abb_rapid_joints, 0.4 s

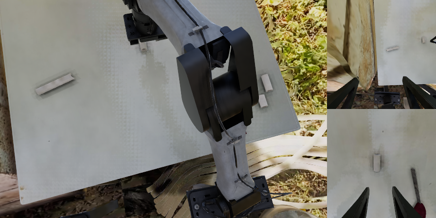R joints 16 128 112 -65 1 16, 454 -102 84, 15 2 -99, 1 -100 -2, 48. L joints 14 76 99 -83 6 11, 273 279 322, 50 2 -87, 3 -100 -1, 92. Camera 84 -84 669, 27 -4 -96, -19 -98 -2
T_ROB_R: MoveAbsJ [16.4,128.3,112.5,-65.5,1.5,15.7], vmax, fine, tool0;
T_ROB_R: g_MoveTo 48.4;
T_ROB_L: MoveAbsJ [13.5,76.0,99.0,-83.4,5.6,10.9], vmax, fine, tool0;
T_ROB_L: g_MoveTo 92.2;

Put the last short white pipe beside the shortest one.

T_ROB_R: MoveAbsJ [18.6,136.0,122.7,-67.0,4.2,19.4], vmax, fine, tool0;
T_ROB_R: g_MoveTo 47.7;
